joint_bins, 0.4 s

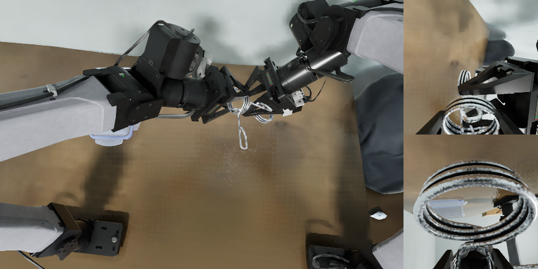R joints 20 112 89 -64 -51 100, 308 -52 149, -24 75 -62, -97 -24 9, 43. L joints -40 92 60 -5 24 -70, 305 -26 168, 30 -77 -57, 16 -55 82, 56. Camera 52 -1 565, 39 9 -92, 10 -99 -5

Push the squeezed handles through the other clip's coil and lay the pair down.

123 131 124 128 128 120 186 128 128 128 129 128 128 44
